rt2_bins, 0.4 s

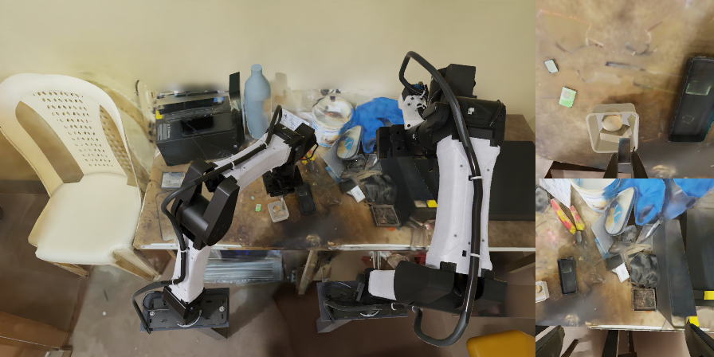R 269 -282 308, 47 -2 -88, -3 -100 1, 92. L 289 -30 79, 0 0 -100, 19 -98 0, 8. Camera -127 27 845, 53 -2 -85, -5 -100 0

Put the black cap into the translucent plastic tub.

0 128 128 128 128 128 128 0 128 129 118 128 128 135 244
